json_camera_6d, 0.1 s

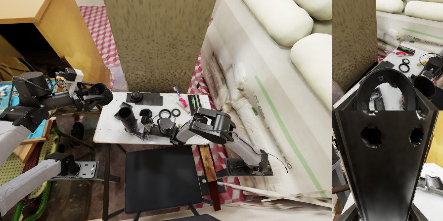R -166 84 733, -98 -14 11, 17 -86 49, 64. L -271 -74 562, 79 -30 54, 57 69 -45, 73. Camera 727, 2 -49 -87
{"right": {"position": [-0.166, 0.084, 0.733], "rotation": [-0.029, -0.498, -0.867, 0.173, -0.857, 0.486], "gripper": 0.064}, "left": {"position": [-0.271, -0.074, 0.562], "rotation": [0.241, -0.659, -0.713, 0.571, 0.690, -0.445], "gripper": 0.073}}

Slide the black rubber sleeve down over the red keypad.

{"right": {"position": [-0.166, 0.084, 0.733], "rotation": [-0.029, -0.498, -0.867, 0.173, -0.857, 0.486], "gripper": 0.060}, "left": {"position": [-0.243, -0.057, 0.537], "rotation": [0.254, -0.596, -0.762, 0.424, 0.777, -0.466], "gripper": 0.071}}
